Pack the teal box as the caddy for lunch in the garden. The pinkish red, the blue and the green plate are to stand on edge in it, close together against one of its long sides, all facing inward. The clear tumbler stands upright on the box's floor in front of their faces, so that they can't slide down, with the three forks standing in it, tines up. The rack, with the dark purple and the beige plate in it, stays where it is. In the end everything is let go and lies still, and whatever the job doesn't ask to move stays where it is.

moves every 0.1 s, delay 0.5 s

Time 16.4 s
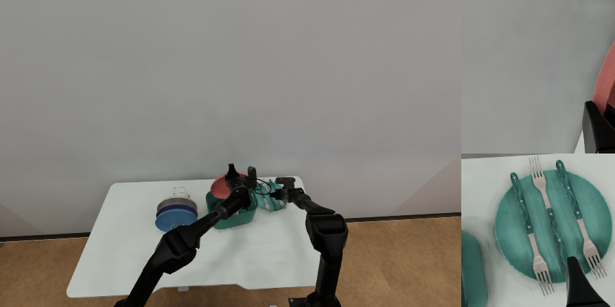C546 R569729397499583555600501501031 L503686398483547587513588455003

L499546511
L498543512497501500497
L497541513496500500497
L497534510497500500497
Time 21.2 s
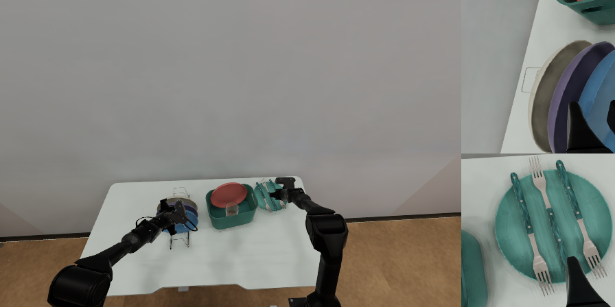C546 R569729397499583555600501501031 L442710361520562576534568435027

L496496500
L498497501
L499498500
L499498500
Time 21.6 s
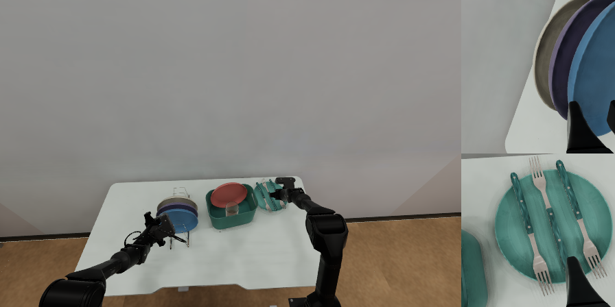C546 R569729397499583555600501501031 L431712356511553584538576447027

hold
hold
hold
hold
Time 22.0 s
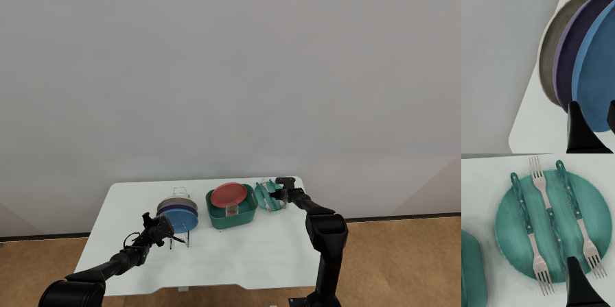C546 R569729397499583555600501501031 L431711356510553584538576448027

hold
R500511505496497499500 L501505508
R499521509493495498500 L502509517500499499500
R497541516487487497500 L503511523
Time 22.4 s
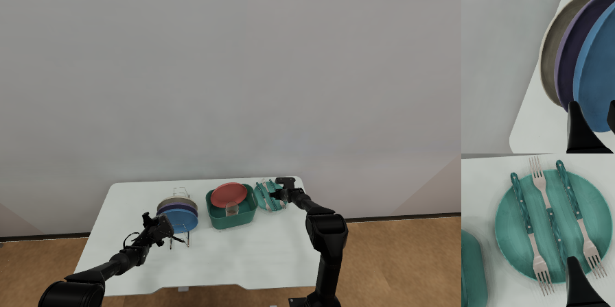C546 R569729397499583555600501501031 L431711356510552585539576448027

R496554521482482498500 L503510526
R496558518484482499500 L504509525
R499556512487486500500 L504509524
R501544506492492500500 L504508521
R502533505496496500500 L504508519
R502523504 L503505513
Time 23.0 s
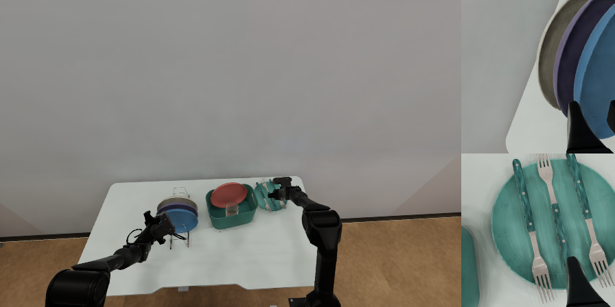C546 R566743403495590543599498517031 L431715362509553584540575448027

R502517504 L503502508
R503509505 L502500505
R503502505 L502500504
R502498505 L502500504
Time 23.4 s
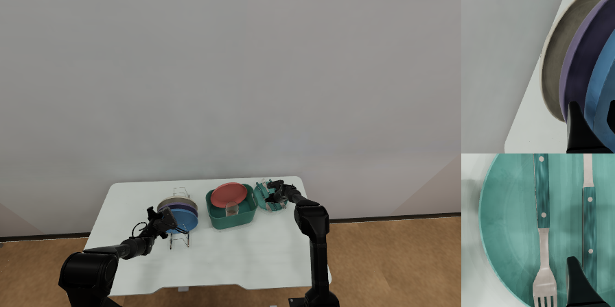C546 R566759404492594533596499527031 L431718367509553584541575448027

R503496505 L502499504
R502496504 L502499503
R502496504 L502500502
R503497503
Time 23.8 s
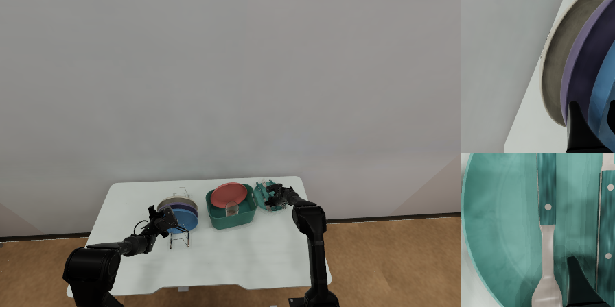C546 R566764404491594532596499528031 L431719368509553584541575448027

R503497503
R502498502
hold
hold
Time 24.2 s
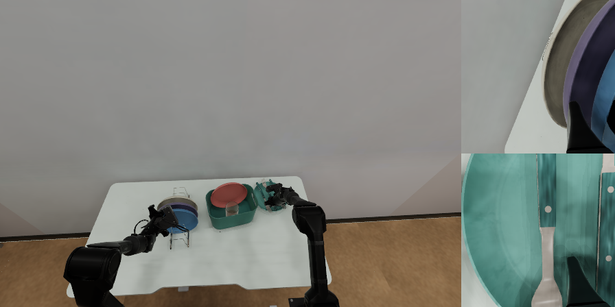C546 R566763405491594533596499527031 L431719369509552585541576449027

hold
hold
R499500499500500500495 L500499500501500500495
R500500499500500500495 L500500500501500500495
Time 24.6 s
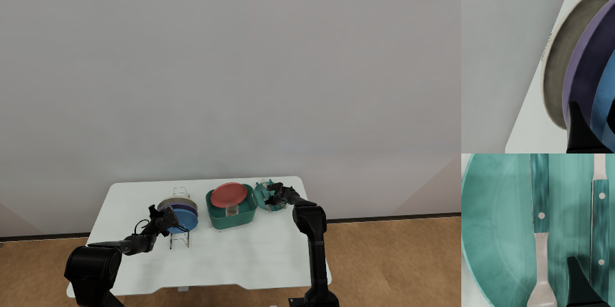C546 R566763406491594534596499527031 L432719369509552585540576449027

R500500499500500500492 L500500500500500500492
R500500499500500500492 L500501499500500500492
R500501499500500500492 L500501498499500500492
R500501499500500500492 L500501499499500500493
R500501499500500500492 L500501499499500500494
R500501499500500500494 L500501499499500500495
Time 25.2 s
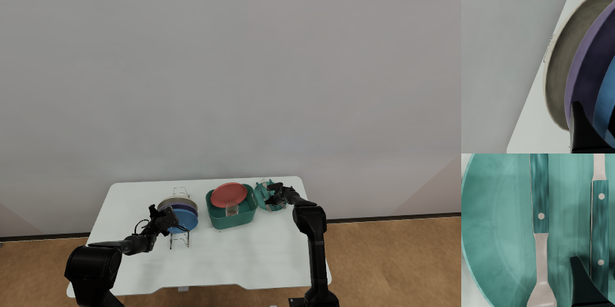C546 R566763406491594534596500527024 L432718369509551585540577450020

R500500499499500500495 L499500499500500500495
R500500499499500500495 L499499500501499500495
R500501499499500500495
R500500499499500500506
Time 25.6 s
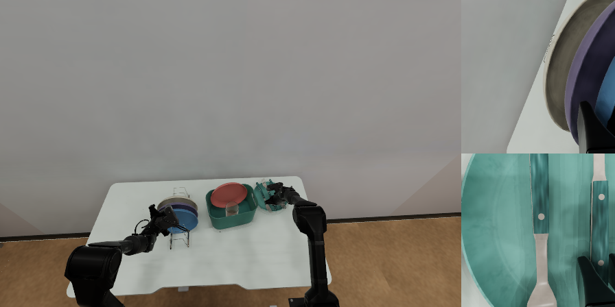C546 R566763406491594534596500527013 L432718369509552585540576449008

L499499500501499499506
R500491499 L499492498502499499500
R499482500 L499485496504500499500
R499468501 L499473496504500500500
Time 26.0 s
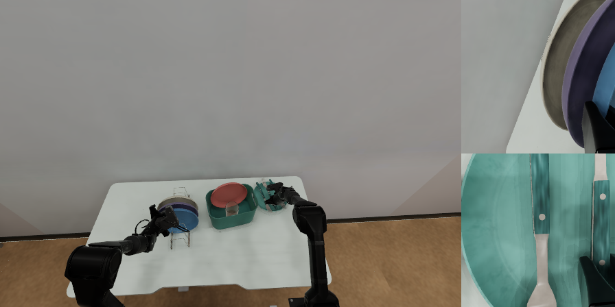C546 R566763406491594534596499527012 L432719369509552585539576449003

R500457503 L500464496503500501500
R501451503 L498456499
R501449503 L497450502500499503500
R502459502 L503445499501500499500
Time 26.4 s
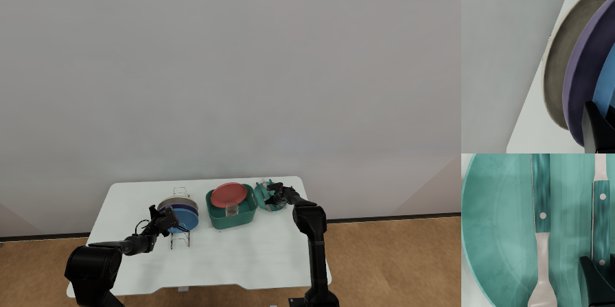C546 R566762405491594532596500527012 L432717369509551586540577450003

R502468502 L510442493503501496500
R502481502 L529446482508501482500
R502489503 L544450474512502471500
R502493504 L556461497506504468500
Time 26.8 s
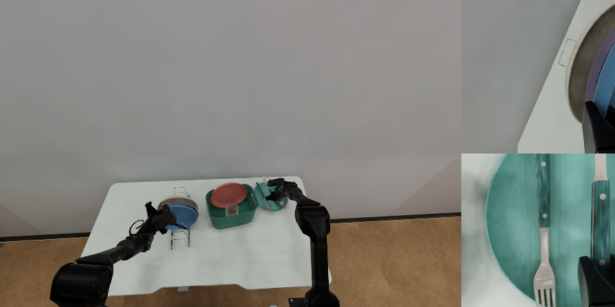C546 R566748405490594532596501527012 L431705368507549587541578453003

R502493504 L561472523498507471500
R502493505 L561477536490510485500
R502494505 L560481535485513499500
R502494504 L552489526485513511500
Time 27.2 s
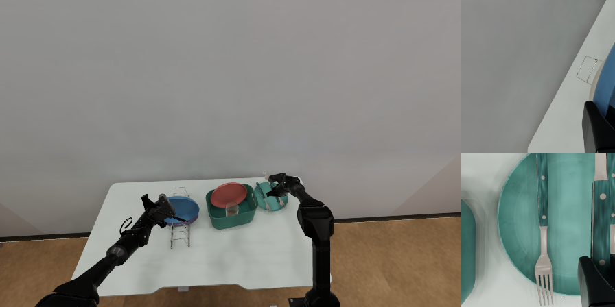C546 R566742404490594531596501527012 L441686364516538591556573459003

R501496502 L534496516489507512500
R500498501 L530498517492505516500
L532497520494502520500
L538493524495502524500
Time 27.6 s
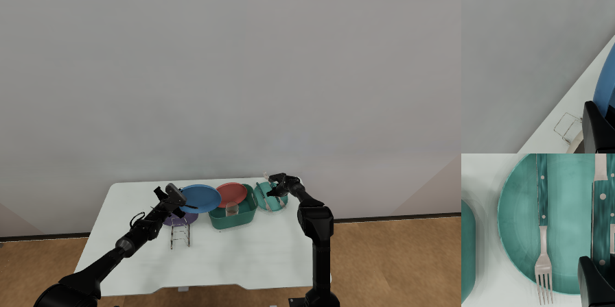C546 R566741405491594532596500527012 L460679375532542585563558448003

L540491522498498524500
L538490521500495525500
L538490518504492524500
L536489517507490524500
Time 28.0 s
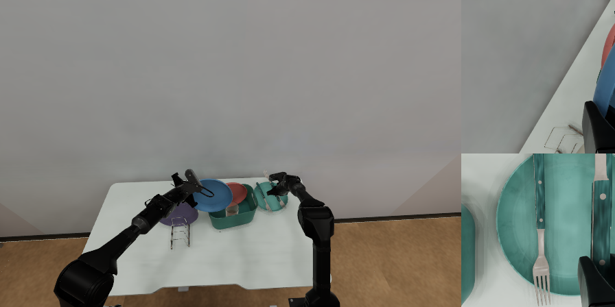C546 R566740405491594533596500527012 L470679381530555578551560438003

L535492514511489524500
L533495513513488524500
L529508511512489521500
L524520509510491518500
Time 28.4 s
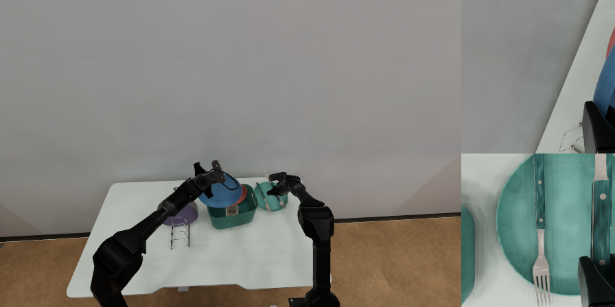C546 R566740405491594533596500527012 L487677390511563577534571438003

L514522507507493513500
L506517505504495508500
L499504503503497505500
L496493502503497503500
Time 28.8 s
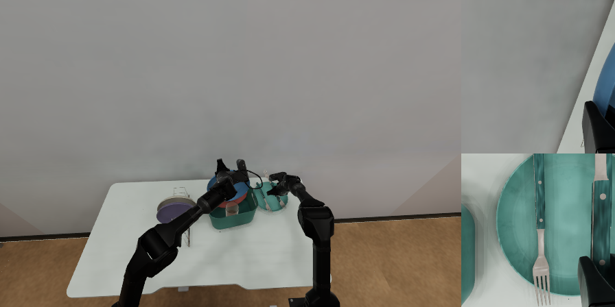C546 R566740405491594533596500527012 L500679394492555583522582447003

L495487501504498502500
L494487500503498502500
L494489500503498502500
L495489500503498502500
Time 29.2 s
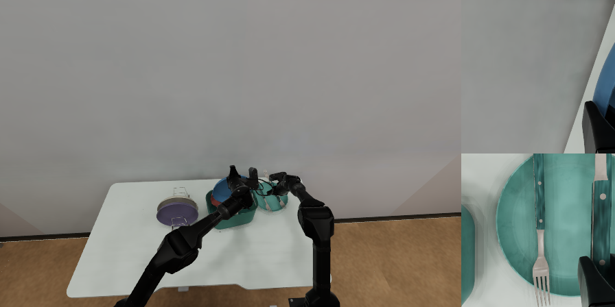C546 R566740405491594533596500527012 L505690396483552584515585450003

L495490499502499502500
L497492499
L498494500
L499497500
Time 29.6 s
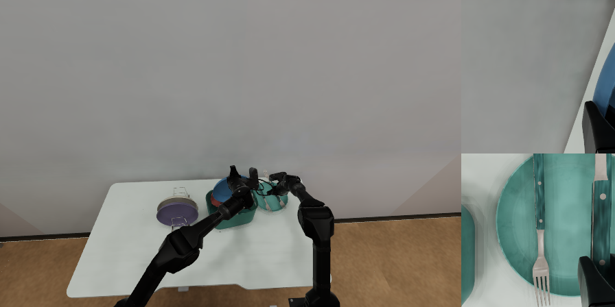C546 R566740405491594533596500527012 L505689397482551584515586451003

hold
hold
hold
L500506504501500500500
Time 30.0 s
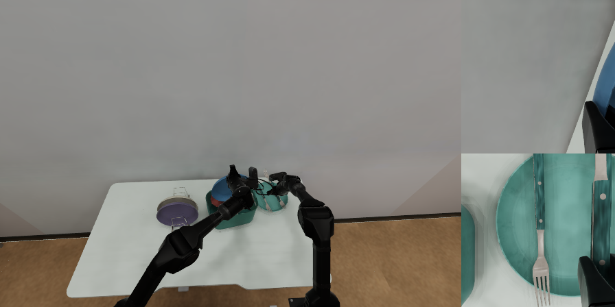C546 R566740405491594533596500527012 L504687397481549585514587453003

L499513509502501501500
L500528510
L501543510501501502500
L500552508
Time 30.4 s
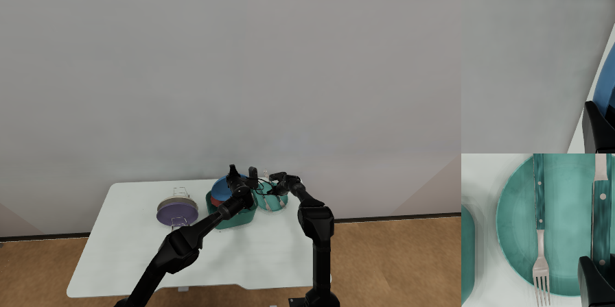C546 R566740405491594533596500527012 L504687397481549585514587453003

L500556507
L500554507498500500500
L499551507
L499541506
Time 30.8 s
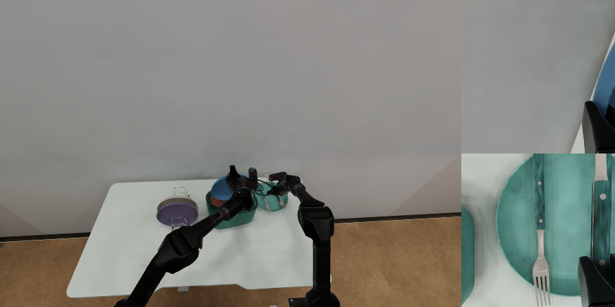C546 R566740405491594533596500527012 L503691398481547586512588455003

L498533505
L498527504
L498524503
L497520502
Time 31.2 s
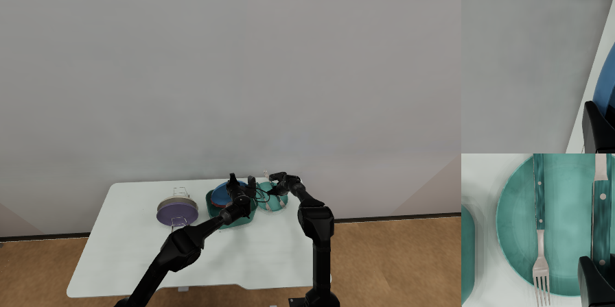C546 R566740405491594533596500527012 L504706399481547586511588454003

L497516502
L497513502
L497511502
L497511502
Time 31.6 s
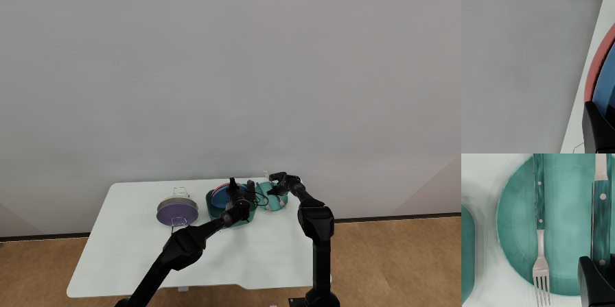C546 R566740405491594533596500527012 L504713400481547586511588454003

L497511502
L497509502
L498506501
L499503500
